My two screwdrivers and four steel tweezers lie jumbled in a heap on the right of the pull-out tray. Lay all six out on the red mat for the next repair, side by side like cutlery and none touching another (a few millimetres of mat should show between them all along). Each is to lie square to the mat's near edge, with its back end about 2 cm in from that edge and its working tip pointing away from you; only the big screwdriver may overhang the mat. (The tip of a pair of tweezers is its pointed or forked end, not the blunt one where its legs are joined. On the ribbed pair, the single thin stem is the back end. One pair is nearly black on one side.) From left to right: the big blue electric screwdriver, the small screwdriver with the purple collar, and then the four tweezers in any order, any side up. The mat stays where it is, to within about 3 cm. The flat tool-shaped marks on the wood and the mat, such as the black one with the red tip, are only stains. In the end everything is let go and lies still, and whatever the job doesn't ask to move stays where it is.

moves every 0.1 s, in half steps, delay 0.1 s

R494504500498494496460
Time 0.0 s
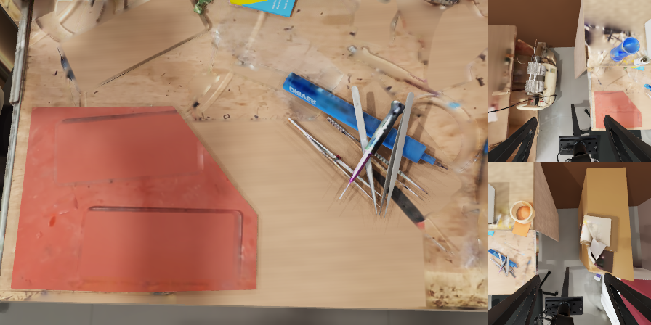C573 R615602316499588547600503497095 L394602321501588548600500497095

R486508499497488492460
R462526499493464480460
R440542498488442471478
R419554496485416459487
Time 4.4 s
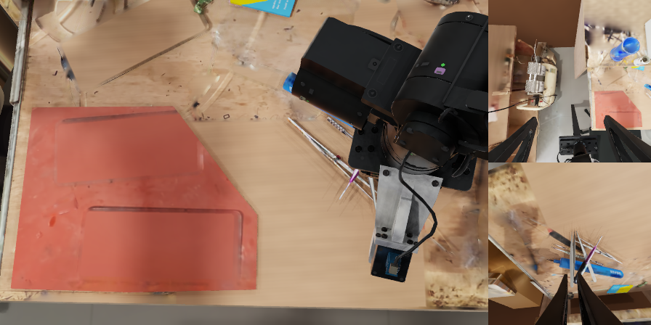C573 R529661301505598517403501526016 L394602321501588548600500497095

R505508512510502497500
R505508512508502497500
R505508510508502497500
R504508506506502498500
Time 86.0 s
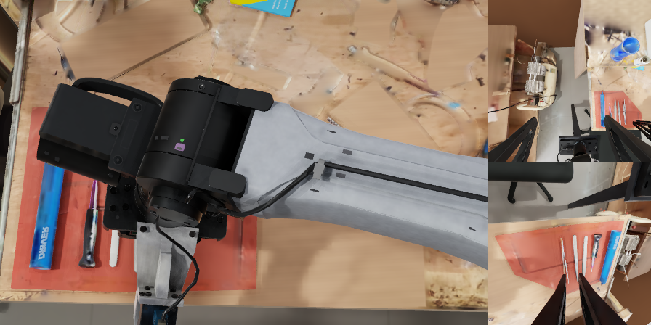C573 R469661286472596501405472510020 L394602321501588548600500497095

R592452548472610480500
R602446559475624484500
R607442561479630487500
R608444556485634491500
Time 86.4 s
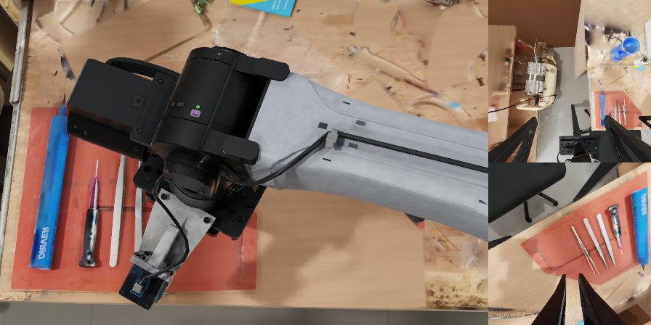C573 R481662290484599498417487555020 L394602321501588548600500497095

R600444555489638493500
R598458559494642494500
R597470565498646496500
R599486567500648496500
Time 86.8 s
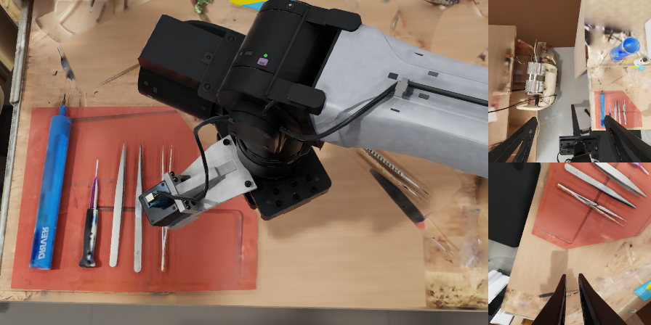C573 R498660295493600496465501594020 L394602321501588548600500497095

R593492570504648496500
R581496568508638497500
R575500567510630499500
R558498558512608501500
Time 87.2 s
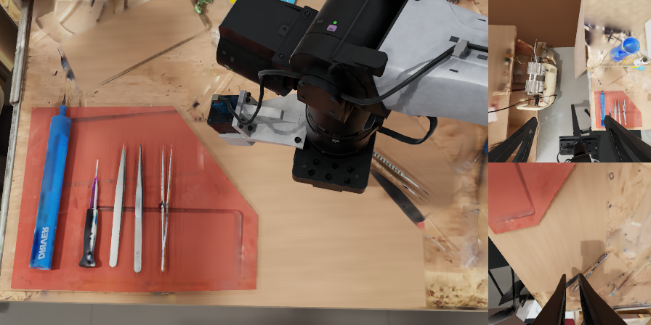C573 R514666301500600496530504595020 L394602321501588548600500497095

R544496553514588501500
R521484545516560505500
R509474539516540505500
R502466534516524505500
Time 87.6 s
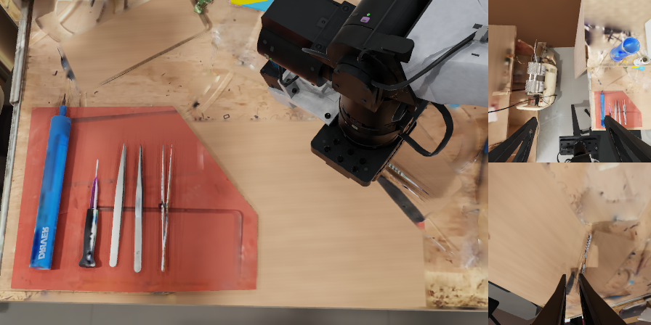C573 R521671304502600495564503577020 L394602321501588548600500497095

R502460534516516505500
R504460532516512505500
R506460532514512505500
R506460530514510503500
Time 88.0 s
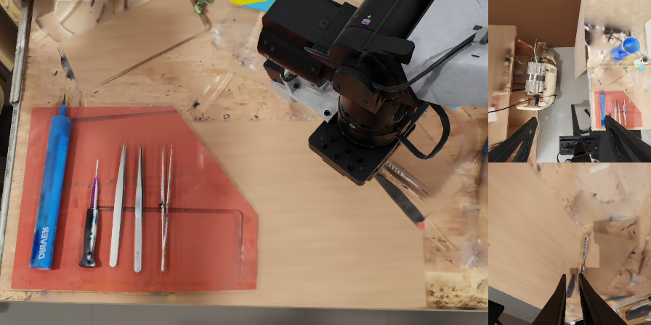C573 R520671304501600497567502574020 L394602321501588548600500497095

R506466528512508503500
R503478518508506501500
R501488510
R498494504
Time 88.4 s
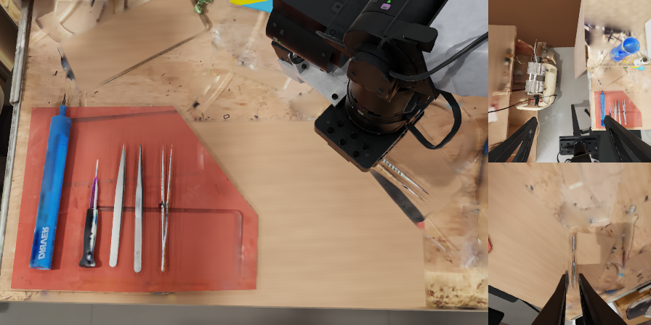C573 R522667308499600502570499571020 L394602321501588548600500497095

R496496502
hold
hold
hold
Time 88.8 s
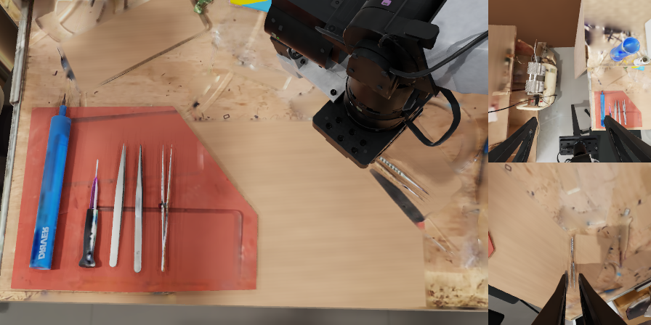C573 R521666308499600503571499571020 L394602321501588548600500497095

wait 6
R502510500
R502518502
R504530504
R506544502
R506554498
R506558496
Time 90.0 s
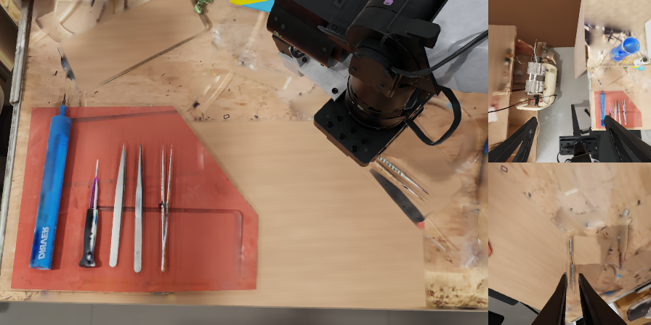C573 R521668309498600503571499570020 L394602321501588548600500497095

R502552498
R502552498
R504546496
R508542493498498494500
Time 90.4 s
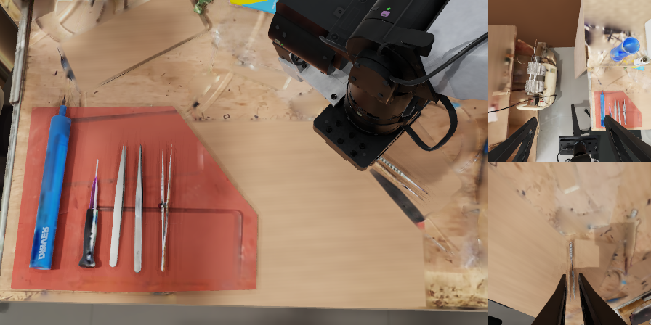C573 R521671309498600504571499570020 L394602321501588548600500497095

R508536493496498494500
R508534493496498494500
R507534491496498494500
R507532491496498494500
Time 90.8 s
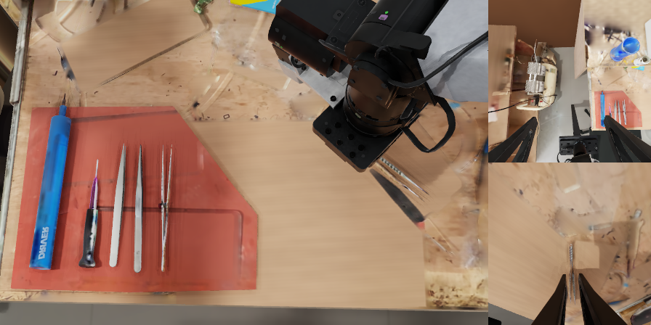C573 R521672309498600504571499570020 L394602321501588548600500497095

R508528493
R506516494
R502506498
hold
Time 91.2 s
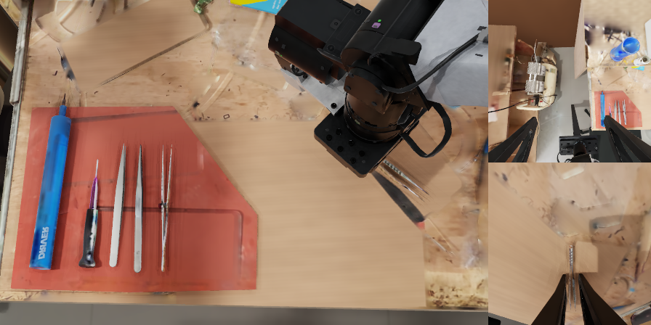C573 R522675309500600502571499570020 L394602321501588548600500497095

hold
R502504498
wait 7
R500502498500500500495
R502504498500500500495
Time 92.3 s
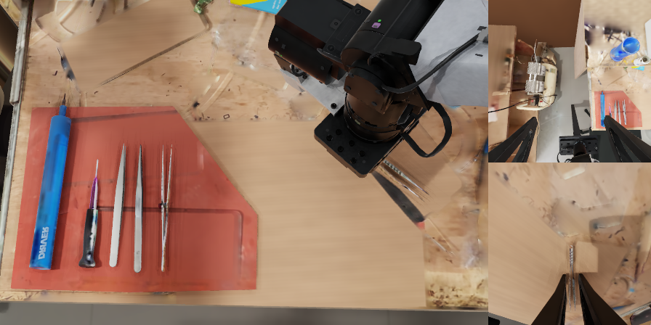C573 R522675309500600502571499571019 L394602321501588548600500497095

R502504498500500500492
R504502500502500498493
R504502502502500498494
R506502504504500496495
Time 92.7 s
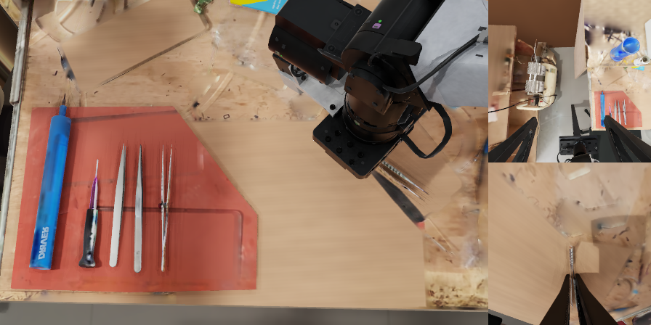C573 R521675308498600501571501571009 L394602321501588548600500497095

R506502504504500496495
R506502504502500496495
R508502503502502496495
R508502503502502496495
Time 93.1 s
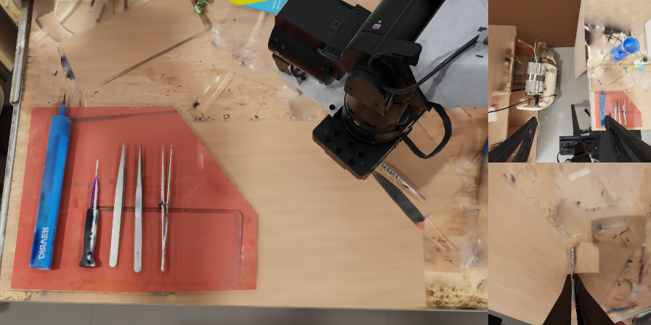C573 R521675308498600501571501571007 L394602321501588548600500497095

R506496504502502496506
R506488504
R506468504
R504446504
R502436502
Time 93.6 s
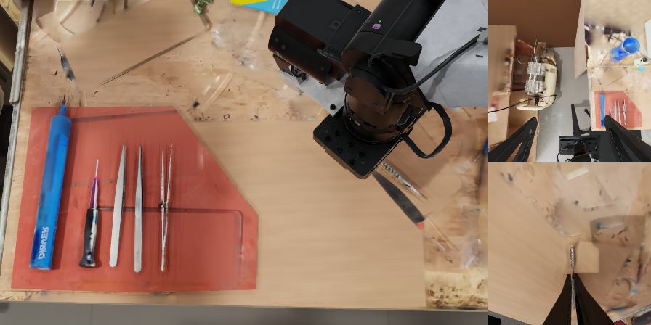C573 R522675308500600502571499571007 L394602321501588548600500497095

R492428503
R488438503501500508500
R488446501501500508500
R488452499501500510500
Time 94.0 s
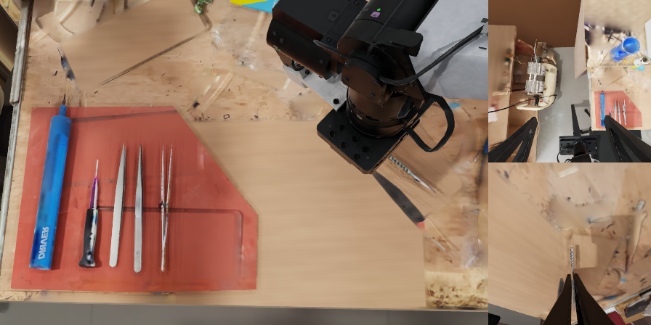C573 R523672308504600502570496571007 L394602321501588548600500497095

R484452501501500510500
R482452503503500512500
R482452503503500512500
R482456503503500512500
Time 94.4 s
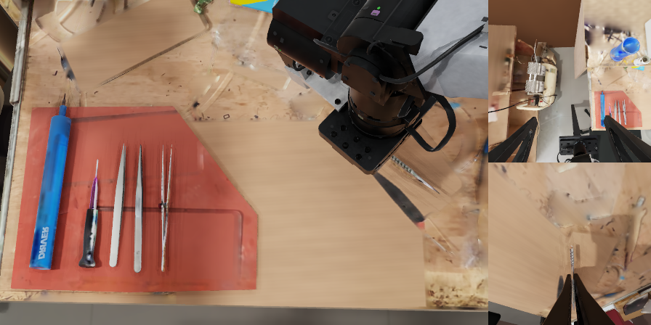C573 R524671308504600502570496571007 L394602321501588548600500497095

R484464501501500510500
R490482499500500506500
R496498496
R502506494
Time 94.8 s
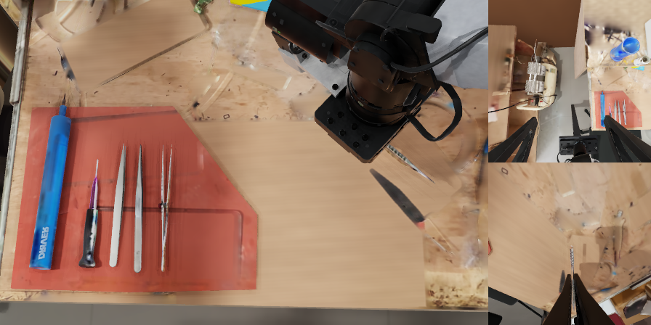C573 R522665310500600504571497571007 L394602321501588548600500497095

R502508496
R502508498
R502508498
R502506498
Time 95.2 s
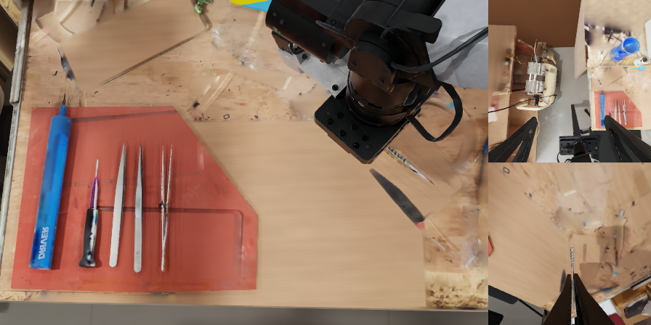C573 R522665309500600504571498571007 L394602321501588548600500497095

R502506498
R502506498
R502506500
R502506500
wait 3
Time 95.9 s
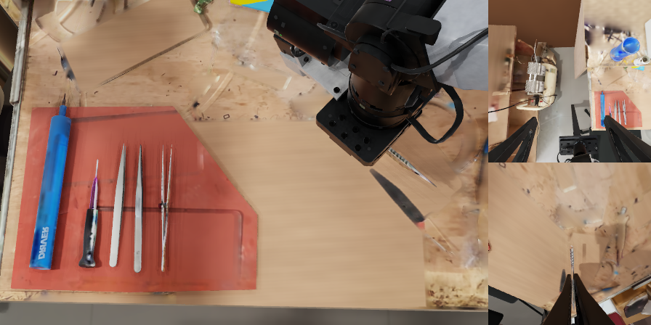C573 R522666309500600503571498571007 L394602321501588548600500497095

hold
R494500498500492500500
R488500495500484502500
R467500486500456502500
R446500480500428502500
R421500468502398504500
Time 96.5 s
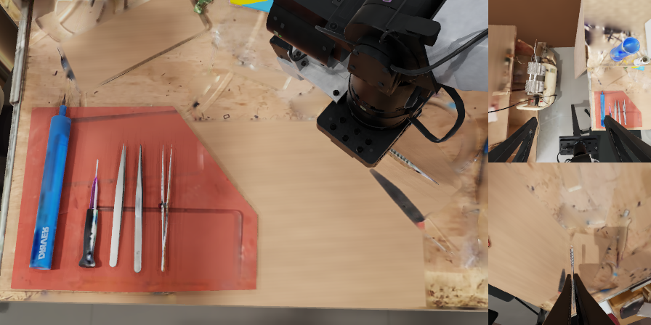C573 R521666308500600503564498577007 L394602321501588548600500497095

R407504463502380504500
R409510458502370504500
R411510460504366502500
R413510458504362502500
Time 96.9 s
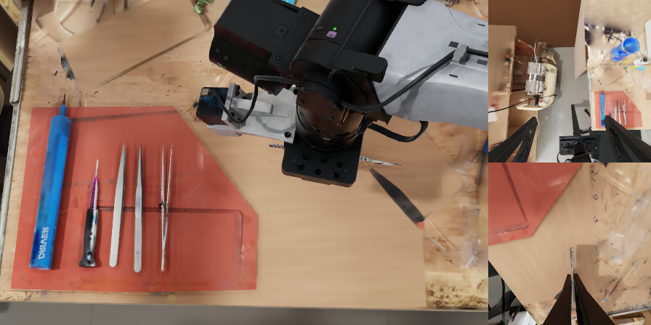C573 R507665303494600504514497599007 L394602321501588548600500497095

R413508456506362502500
R414508454506362502500
R418510452508362501500
R424512453508366501500
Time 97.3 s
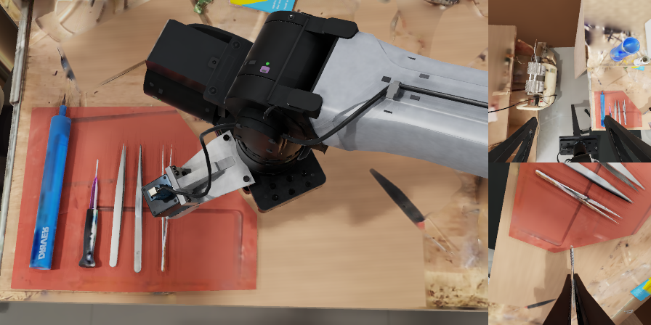C573 R493665298489599503451492587007 L394602321501588548600500497095

R431514455508372499500
R439516458508384499500
R447520460508394499500
R463530463506412498500
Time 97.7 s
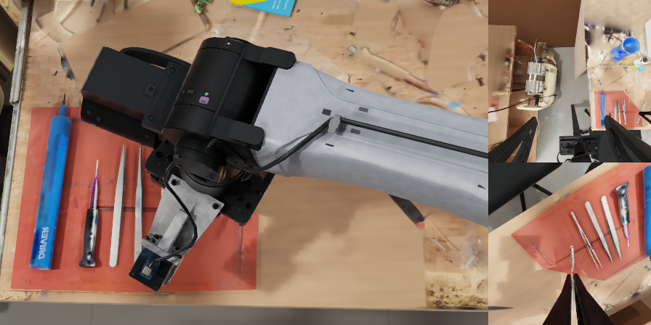C573 R479665293483599502412484545007 L394602321501588548600500497095

R471538466506426498500
R484546473502448496500
R491548481500466494500
R493544486498478496500
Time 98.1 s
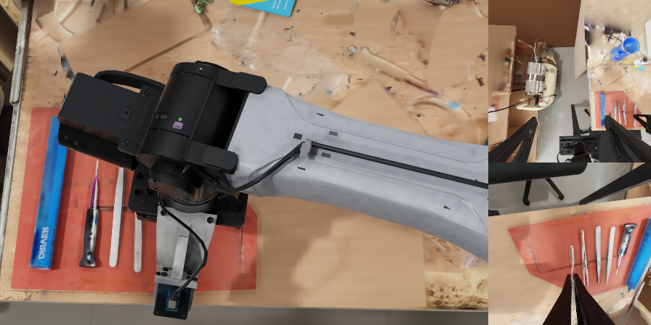C573 R476668290484599500402484513007 L394602321501588548600500497095

R493540488496486496500
R493532488496490496500
R495532488496494496500
R495528488496496496500
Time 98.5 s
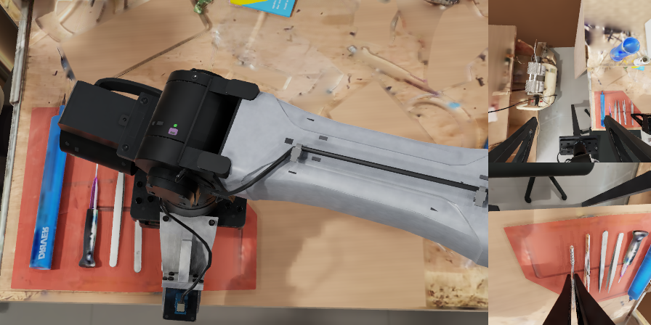C573 R475671290485599499402485508007 L394602321501588548600500497095

R497522488496496498500
R497520488496496498500
R497520488496496498500
R499520488496496496500
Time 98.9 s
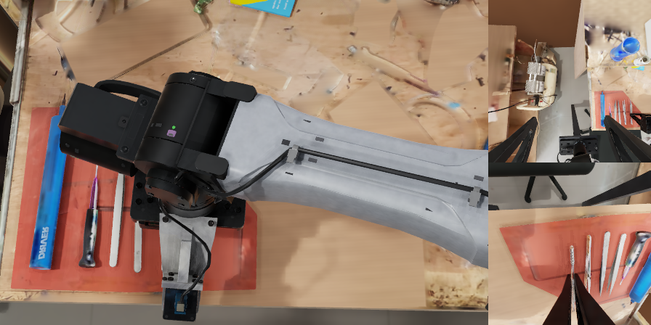C573 R475672290485599499401485508007 L394602321501588548600500497095

R499520488496496496500
R499518488496496496500
R497514490
R498502494
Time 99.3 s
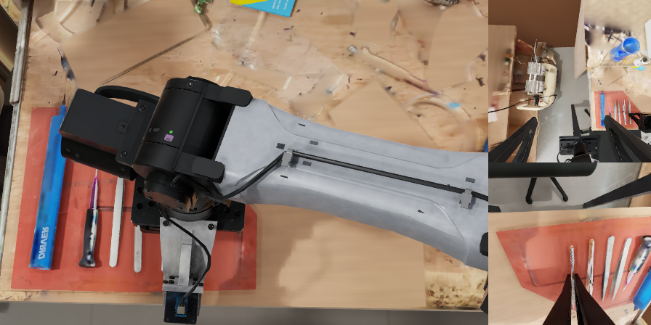C573 R475674289486599498401486507007 L394602321501588548600500497095

R498498496
hold
hold
R504500502
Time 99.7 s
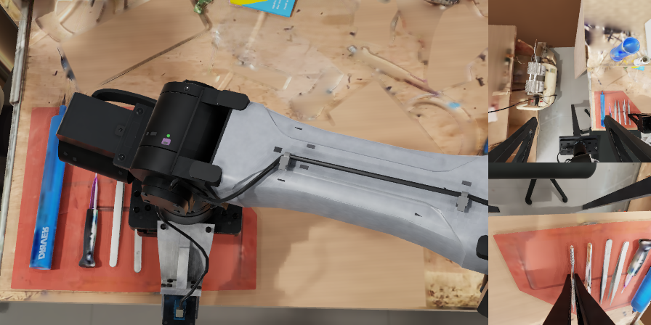C573 R474674288485599497401485506007 L394602321501588548600500497095

R504500502
hold
hold
hold
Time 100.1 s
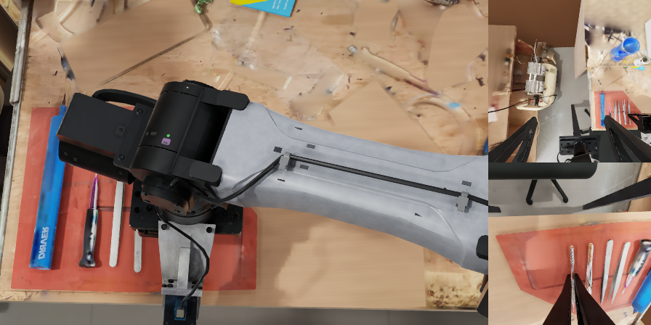C573 R474674288486599497401486506007 L394602321501588548600500497095

R500498502500500500514
R500498502500500502511
R500496502500500502506
R500496502
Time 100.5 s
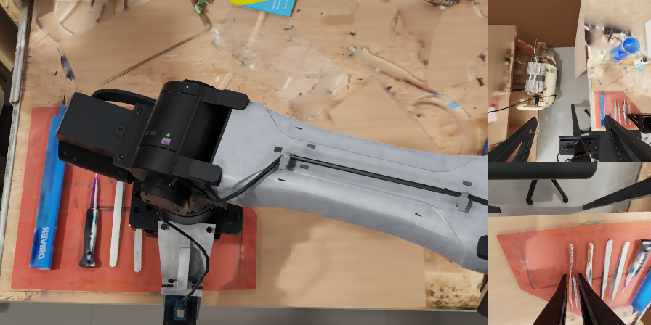C573 R474674288486599497401486506018 L394602321501588548600500497095

R500490502
R500488502
R500474502502500504500
R500460502502500506500
R500426502505500512500
R500390502505500518500
R498366502508500524500
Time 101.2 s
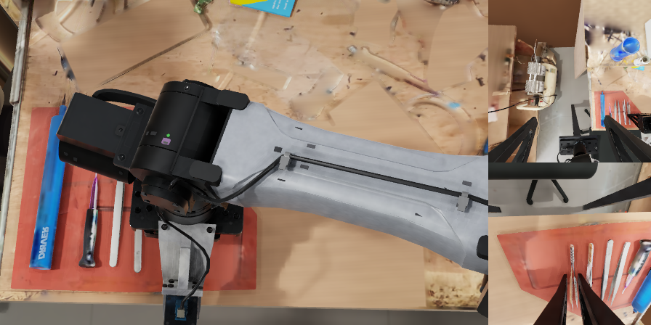C573 R475673288485599497401486506017 L394602321501588548600500497095

R498352502508502526500
R510386501505502518500
R522428500502502506500
R546458501497502492500
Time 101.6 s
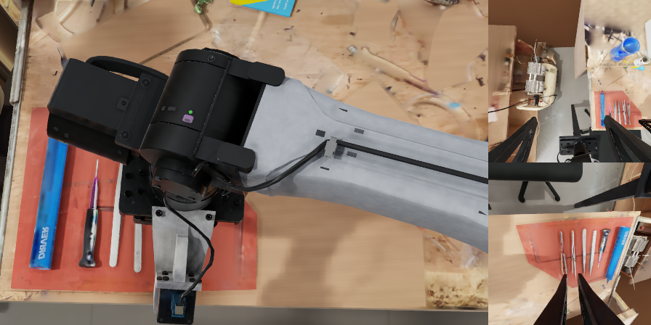C573 R474657288476597500403476505017 L394602321501588548600500497095

R568472499495500480500
R574472497495500482500
R572468501495500488500
R570464503498502496540
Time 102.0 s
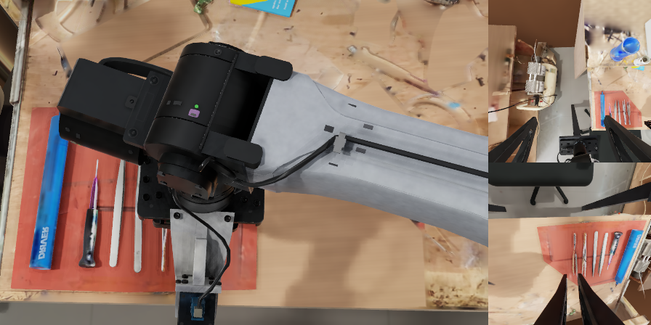C573 R481658287486599497401486505017 L394602321501588548600500497095

R563456506502502504540
R563458506503502510524
R561460508505500514500
R567464511505500514500
